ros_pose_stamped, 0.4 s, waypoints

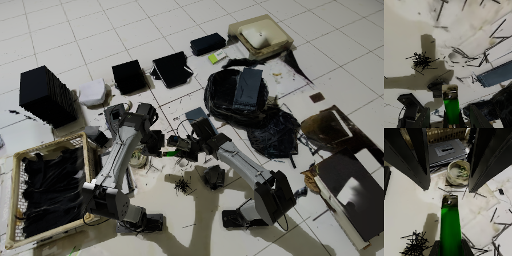R 250 52 187, 6 76 -64, 100 -8 0, 22. L 254 119 210, -1 -28 -96, 99 -16 3, 46. Camera -92 -11 987, 50 0 -87, -4 -100 -2
right_pose: {position: {x: 0.2499, y: 0.0521, z: 0.1873}, orientation: {x: -0.665, y: -0.616, z: -0.310, w: 0.286}}
right_gripper: {position: 0.0222}
left_pose: {position: {x: 0.2541, y: 0.1193, z: 0.2098}, orientation: {x: 0.755, y: 0.641, z: -0.095, w: 0.102}}
left_gripper: {position: 0.0457}

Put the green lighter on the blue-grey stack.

right_pose: {position: {x: 0.2754, y: 0.0499, z: 0.1760}, orientation: {x: -0.683, y: -0.592, z: -0.328, w: 0.275}}
right_gripper: {position: 0.0114}
left_pose: {position: {x: 0.2699, y: 0.1485, z: 0.2359}, orientation: {x: 0.841, y: 0.522, z: -0.016, w: 0.139}}
left_gripper: {position: 0.0462}
